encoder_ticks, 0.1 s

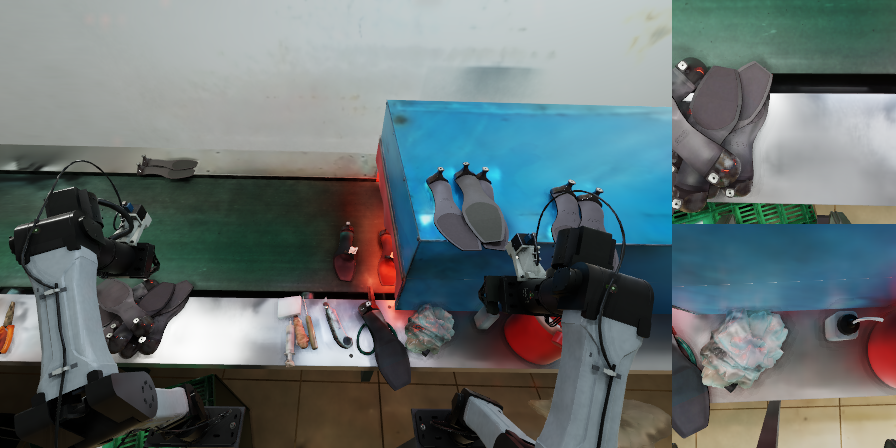R joints -23 62 90 -92 -10 -18, 187 -356 314, 47 -1 -88, -3 -100 0, 92. L joints 27 78 96 -86 10 24, 253 407 300, 42 3 -91, 2 -100 -2, 42. Camera -109 2 856, 67 -1 -75, 0 -100 2
1790,2755,3075,1004,1938,1839,92,2360,2930,3144,1072,2161,2324,42

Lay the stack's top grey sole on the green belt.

1790,2755,3075,1004,1938,1839,92,2548,2946,3139,1050,2235,2626,42
